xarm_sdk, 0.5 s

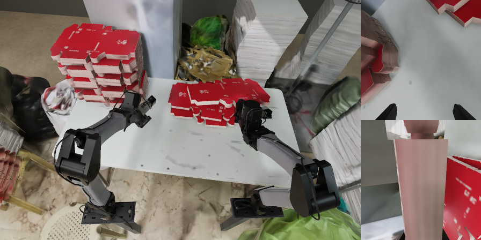R 407 -272 207, 93 -13 -33, -33 0 -94, 20. L 429 191 104, 61 -15 -78, -63 -68 -37, 67. Camera -155 31 907, 56 -3 -83, -3 -100 1
right.set_servo_cartesian([407.2, -272.0, 207.1, -109.4, -2.5, -97.0])
right.set_gripper_position(182)
left.set_servo_cartesian([429.4, 190.5, 103.7, -154.7, -30.7, -56.2])
left.set_gripper_position(616)

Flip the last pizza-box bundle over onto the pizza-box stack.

right.set_servo_cartesian([412.8, -271.9, 224.9, -105.0, -1.0, -97.5])
right.set_gripper_position(0)
left.set_servo_cartesian([461.3, 148.6, 98.1, -136.9, -26.9, -90.2])
left.set_gripper_position(545)
